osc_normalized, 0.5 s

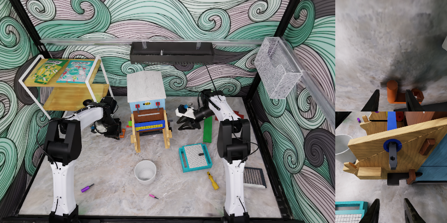R 424 -118 134, -13 81 -57, 99 17 2, 34. L 440 206 21, 8 -18 -98, 100 -1 8, 38. Camera -124 -68 885, 65 1 -76, 1 -100 0

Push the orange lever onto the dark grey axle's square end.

[0.000, 0.000, 0.000, 0.000, 0.000, 0.000, 0.25, 0.001, -0.007, -0.001, -0.005, -0.002, 0.008, 0.28]
